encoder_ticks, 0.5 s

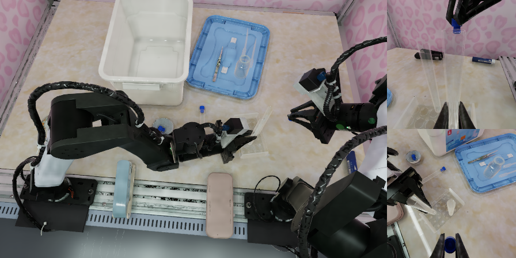R joints -34 65 57 -85 -46 -94, 190 -289 186, 36 61 -71, 85 -52 -1, 14. L joints -72 126 51 70 -1 1, 169 -206 92, 33 -94 -8, -94 -33 0, 13. Camera -99 -71 704, 41 3 -91, 8 -100 0
1663,2782,2692,1082,1530,974,14,1234,3476,2627,2845,2032,2061,13

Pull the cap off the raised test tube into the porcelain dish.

1663,2782,2692,1082,1530,974,0,1236,3514,2623,2884,2035,2061,0
